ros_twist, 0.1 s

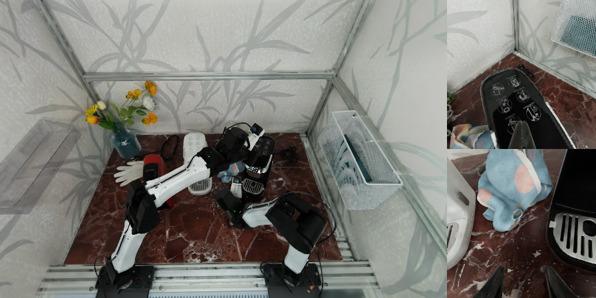R 324 -106 51, 81 -2 -59, -8 -99 -8, 43. L 399 -195 279, 57 -70 -44, -77 -64 1, 0. Camera -120 -58 903, 64 0 -77, -1 -100 -1

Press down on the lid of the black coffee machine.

right_twist: {linear: {x: -0.068, y: -0.096, z: 0.015}, angular: {x: 0.20, y: -0.03, z: -0.25}}
right_gripper: {position: 0.040}
left_twist: {linear: {x: 0.000, y: 0.000, z: 0.000}, angular: {x: 0.00, y: 0.00, z: 0.00}}
left_gripper: {position: 0.000}
